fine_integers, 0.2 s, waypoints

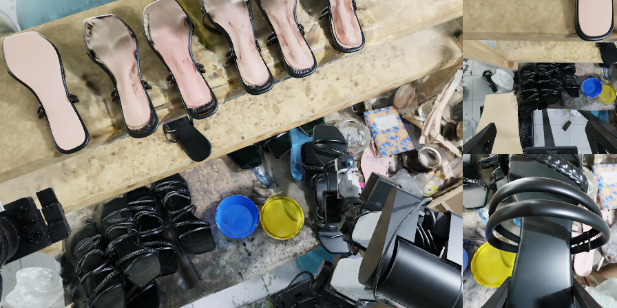R 176 -332 204, 52 -23 -82, -34 -94 5, 57. L 275 223 548, 42 0 -91, -1 -100 0, 94. Camera 60 4 1056, 35 -16 -92, -41 -91 0
17627,-33191,20433,28230,-4791,8624,5682,27474,22323,54779,-30659,138,-6745,9448

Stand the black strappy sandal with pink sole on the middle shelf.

15584,-29943,24606,29201,-4549,8921,1580,27467,22321,54779,-30662,133,-6745,9460
